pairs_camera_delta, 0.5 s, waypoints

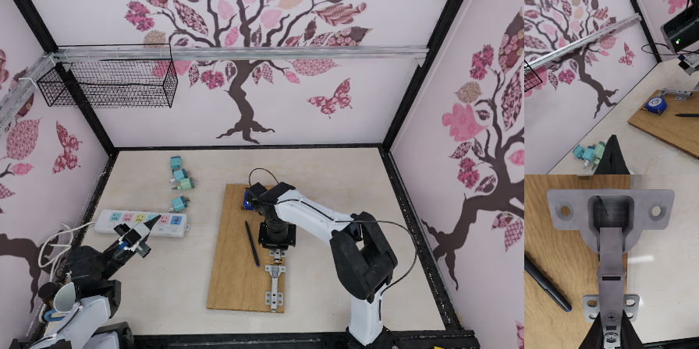R 47 223 864, 5 68 73, 99 4 -11, 16. L -278 117 762, 64 -65 41, 69 72 6, 0. Camera 883, -1 -63 -77

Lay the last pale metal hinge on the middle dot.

R: position x=-7 y=-4 z=+3 rotation rx=+1.7 ry=-3.3 rz=-0.4 grip=-16 | L: position x=+0 y=+0 z=+0 rotation rx=+0.0 ry=+0.0 rz=+0.0
